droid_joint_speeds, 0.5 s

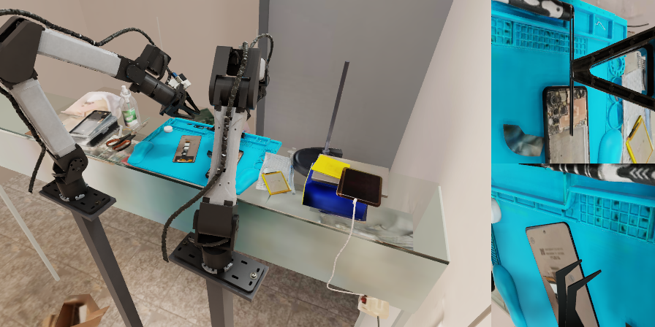R joints 17 129 105 -57 -42 17, 413 12 95, -8 68 -73, 3 -73 -68, 12. L joints -14 82 50 -15 27 -41, 347 66 144, 48 -58 -66, 8 -71 70, 26. Camera -332 -470 591, 71 37 -60, 47 -88 1

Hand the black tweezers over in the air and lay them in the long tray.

[0.00, 0.00, 0.01, 0.00, 0.00, 0.01, 1.00, 0.00, 0.00, 0.00, 0.00, 0.00, 0.00, 0.73]
